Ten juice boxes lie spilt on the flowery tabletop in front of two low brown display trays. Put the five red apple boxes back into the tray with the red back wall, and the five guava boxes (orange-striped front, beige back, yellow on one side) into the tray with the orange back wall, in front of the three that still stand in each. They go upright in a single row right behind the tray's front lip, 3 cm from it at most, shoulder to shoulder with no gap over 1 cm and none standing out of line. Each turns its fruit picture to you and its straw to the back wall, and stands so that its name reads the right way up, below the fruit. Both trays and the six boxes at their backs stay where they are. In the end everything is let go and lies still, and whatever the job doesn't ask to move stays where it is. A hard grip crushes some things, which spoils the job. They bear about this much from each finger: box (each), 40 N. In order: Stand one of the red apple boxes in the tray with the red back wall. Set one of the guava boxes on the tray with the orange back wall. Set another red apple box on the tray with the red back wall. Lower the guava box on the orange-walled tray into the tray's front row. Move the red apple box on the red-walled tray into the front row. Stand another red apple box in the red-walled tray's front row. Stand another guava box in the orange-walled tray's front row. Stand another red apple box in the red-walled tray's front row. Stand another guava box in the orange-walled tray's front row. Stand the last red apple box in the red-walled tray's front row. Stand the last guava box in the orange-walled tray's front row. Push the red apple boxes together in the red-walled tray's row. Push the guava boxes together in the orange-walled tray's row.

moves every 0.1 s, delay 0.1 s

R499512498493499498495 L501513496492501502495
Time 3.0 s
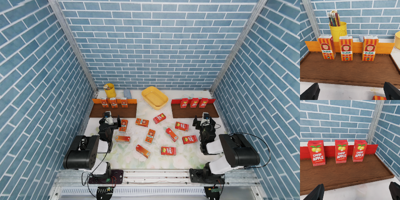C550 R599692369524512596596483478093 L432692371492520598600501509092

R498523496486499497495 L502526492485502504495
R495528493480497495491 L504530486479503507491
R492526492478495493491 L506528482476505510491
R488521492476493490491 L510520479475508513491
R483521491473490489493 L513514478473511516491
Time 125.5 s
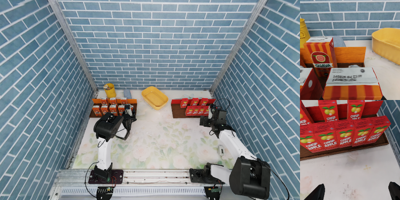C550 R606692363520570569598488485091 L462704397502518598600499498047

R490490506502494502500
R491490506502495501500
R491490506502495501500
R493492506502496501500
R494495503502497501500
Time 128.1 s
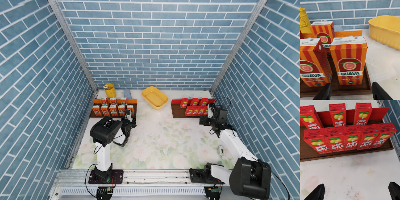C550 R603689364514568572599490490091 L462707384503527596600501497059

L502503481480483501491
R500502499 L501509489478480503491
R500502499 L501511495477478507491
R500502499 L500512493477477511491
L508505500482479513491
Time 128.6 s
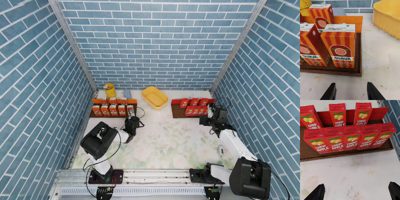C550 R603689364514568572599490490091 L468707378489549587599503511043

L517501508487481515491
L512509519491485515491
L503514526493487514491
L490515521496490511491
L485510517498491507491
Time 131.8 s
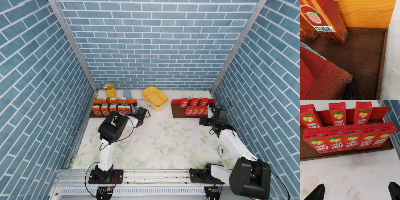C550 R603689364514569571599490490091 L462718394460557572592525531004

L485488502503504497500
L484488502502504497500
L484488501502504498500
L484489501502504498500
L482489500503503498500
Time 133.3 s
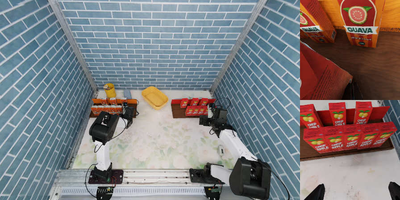C550 R603689364514569571599490490091 L446719395464559573593522529004

L494490497
L498492498502498501500
L502494499502497501500
L510499498500497501500
L518502496499497502500
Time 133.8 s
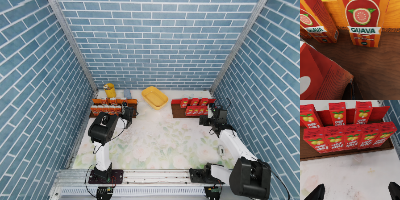C550 R603689364514569571599490490091 L445718394463558573593522529004

L526496491498498502500
L531490486497500501500
L530477471495504500500
L523463460495506499500
L509459450492511495517
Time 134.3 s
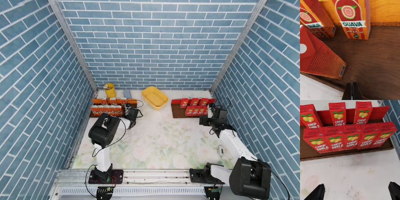C550 R603689364514569571599490490091 L451713388461559571592526529004

L499469442486517493517
L482477446484518490540
L468478454484518487540
L464480466488514487540
L470482473491513488537
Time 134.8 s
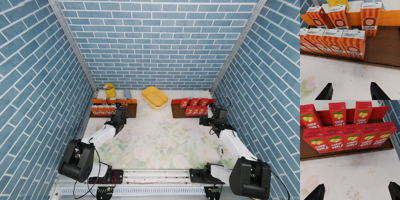C550 R603689364514569571599490490091 L442694372473564572596518520054

L488493481493513491525
L498500487494512493509
L510503495495511494500
L515504499496510495500
L516503501497508496500
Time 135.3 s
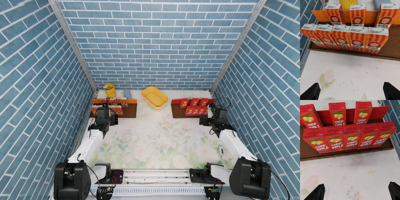C550 R603689364514569571599490490091 L428686365480569570598510517091

L515501503499507497500
L514500504500506497500
L513499504500506497500
L511499504500505497500
L508499503500503498500
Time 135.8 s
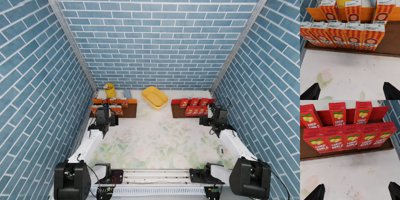C550 R603689364514569571599490490091 L429687364485571569599509513091

L505498503
L503498503
L501499502
hold
hold
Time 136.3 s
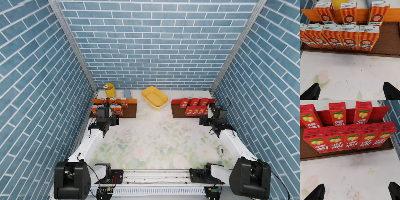C550 R603689364514569571599490490091 L431687365487571569599507511091

hold
hold
hold
hold
hold
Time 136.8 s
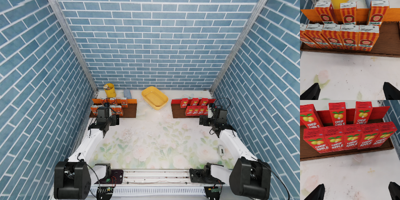C550 R603689364514569571599490490091 L431687365487571569599508510091

hold
hold
hold
hold
hold
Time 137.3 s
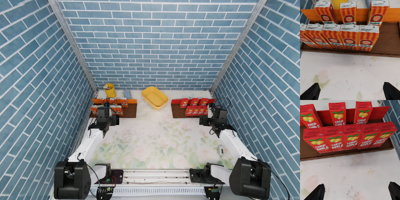C550 R603689364514569571599490490091 L431687365487571569599508510091

hold
hold
hold
hold
hold
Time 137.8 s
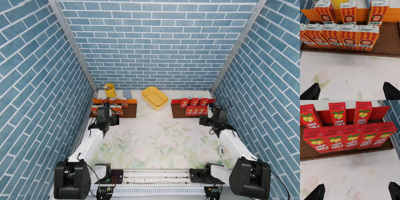C550 R603689364514569571599490490091 L431687365487571569599508510091

done
